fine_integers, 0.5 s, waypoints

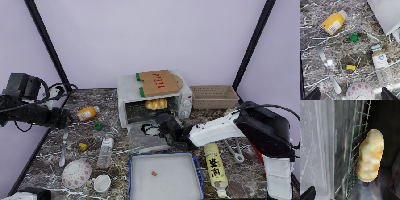R 371 -37 95, 91 16 -37, 36 12 93, 85. L 251 357 236, 56 -13 -82, -20 -98 1, 79. Camera -159 22 684, 75 0 -66, -2 -100 -2
37117,-3725,9490,13188,16631,10660,8479,25053,35686,23600,29141,-2931,9125,7909

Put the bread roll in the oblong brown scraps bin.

38308,-3556,10960,13469,16114,11225,8586,25051,35686,23603,29141,-2926,9125,7954
